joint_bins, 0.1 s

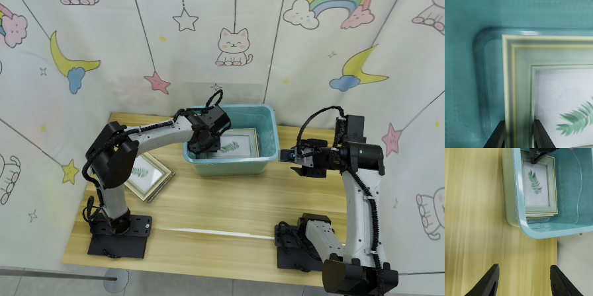R joints -4 54 64 -78 -31 -94, 184 -233 243, 34 50 -79, 92 0 40, 52. L joints -46 108 77 -46 -6 -52, 287 36 76, 24 -9 -97, 10 -99 12, 27. Camera -162 -40 955, 46 3 -89, 7 -100 1

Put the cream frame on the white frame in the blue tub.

128 128 128 128 128 128 141 128 128 128 128 128 128 0
